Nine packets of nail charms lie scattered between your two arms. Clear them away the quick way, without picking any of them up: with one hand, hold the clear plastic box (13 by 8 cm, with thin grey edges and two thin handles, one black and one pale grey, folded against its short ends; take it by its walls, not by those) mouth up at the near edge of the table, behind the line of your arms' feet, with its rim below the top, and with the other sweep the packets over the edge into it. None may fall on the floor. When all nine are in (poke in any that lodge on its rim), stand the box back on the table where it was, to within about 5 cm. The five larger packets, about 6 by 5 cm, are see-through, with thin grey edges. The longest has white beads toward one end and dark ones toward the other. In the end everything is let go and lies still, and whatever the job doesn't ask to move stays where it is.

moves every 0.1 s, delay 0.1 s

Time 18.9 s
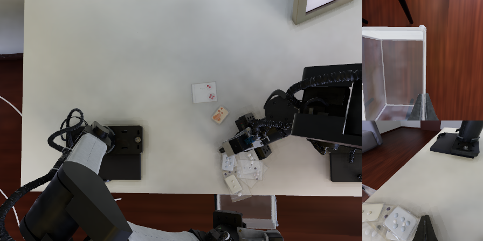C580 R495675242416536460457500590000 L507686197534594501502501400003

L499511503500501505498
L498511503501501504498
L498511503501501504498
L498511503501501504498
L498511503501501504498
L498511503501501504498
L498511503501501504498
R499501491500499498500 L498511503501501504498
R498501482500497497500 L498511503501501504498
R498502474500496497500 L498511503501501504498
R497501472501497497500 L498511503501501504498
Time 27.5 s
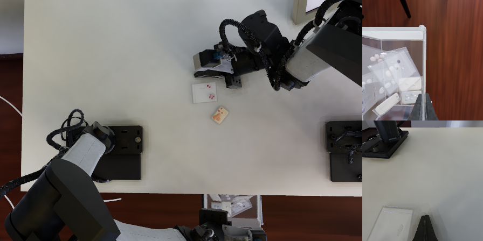C580 R480675287409538484483501599000 L499688196532595499501499400003

L496502504
R500501490 L496502504
R499501480499499500500 L496502504
R499502470 L496502504
R501502461 L496502504
R502504456498499500500 L496502504
R503503457497499499500 L496502504
R505503458496499498500 L496502504
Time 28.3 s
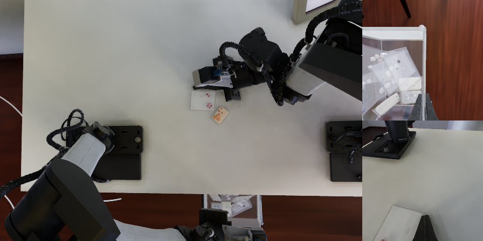C580 R479675278408537484482498598000 L499688196532595499501499400003

R506503459496500498500 L496502504
R508504458496500498500 L496502504
R509504458496500498500 L496502504
R510503459496500497500 L496502504
R511503460496500497500 L497502504
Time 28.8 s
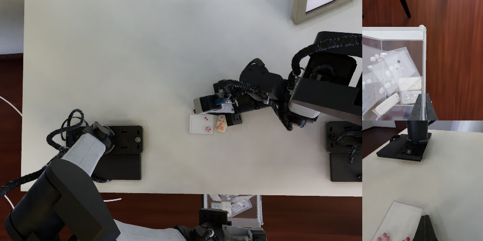C580 R480675264409536482479497598000 L499688196532595499501499400003

R511504460496500497500 L496502504
R512505460496500497500 L496502504
R513505461496500497500 L496502504
R514506463496500497500 L496502504
R515506464496501497500 L496502504
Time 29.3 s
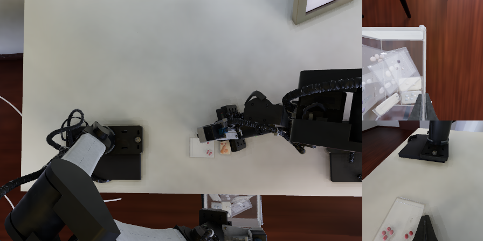C580 R482675249409537480477497597000 L499688196532595499501499400003

R516508464496501497500 L496502504
R517506464496501497500 L496502504
R518503466497501497500 L496502504
R518502467497502496500 L497502504
R516504468497502497500 L496502504
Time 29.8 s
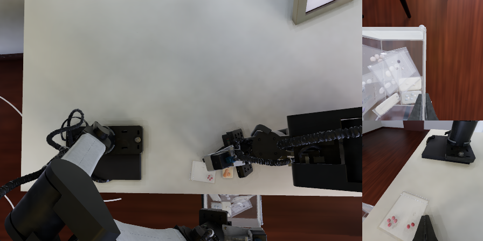C580 R485675235410536477474497597000 L499688196532595499501499400003

R513505471497502497500 L496502504
R511507475498503497500 L496502504
R509506481498504497500 L496502504
R507506489498503497500 L496502504
R506503490498502497500 L496502504
